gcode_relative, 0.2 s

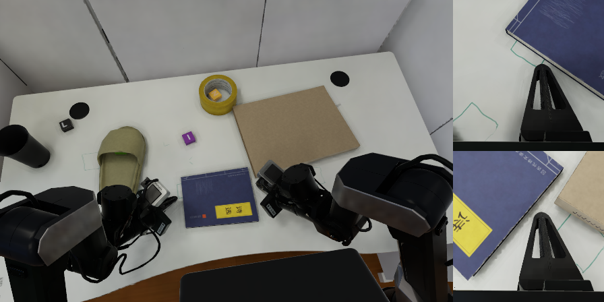R 304 -96 32, 55 47 -69, 65 -76 -1, 0. L 301 131 30, 46 -63 -63, -81 -59 -1, 0. Camera 109 23 770, 38 -6 -92, -15 -99 0

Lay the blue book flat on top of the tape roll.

T1 G91 G1 X-3.1 Y-1.4 Z-3.5 A-0.1 B0.2 C-0.1 S0.0
T2 G91 G1 X-4.2 Y-3.9 Z-6.2 A-0.1 B-0.2 C-0.4 S0.0
